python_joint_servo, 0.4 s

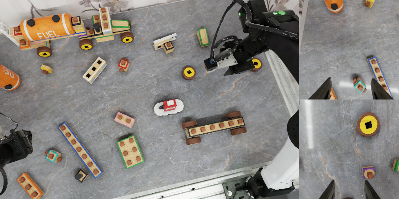R joints -5 117 96 -68 -12 -102, 397 -307 93, 3 19 -98, 99 11 5, 47. L joints 11 70 54 -44 4 5, 296 359 155, 49 5 -87, 10 -99 0, 65. Camera 162 7 759, 26 -6 -96, -22 -98 0
right.servo_j([-0.093, 2.041, 1.682, -1.192, -0.201, -1.774])
right.gripper.move(0.047)
left.servo_j([0.199, 1.225, 0.935, -0.766, 0.061, 0.094])
left.gripper.move(0.065)

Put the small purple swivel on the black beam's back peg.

right.servo_j([-0.070, 2.277, 2.002, -1.288, -0.034, -1.793])
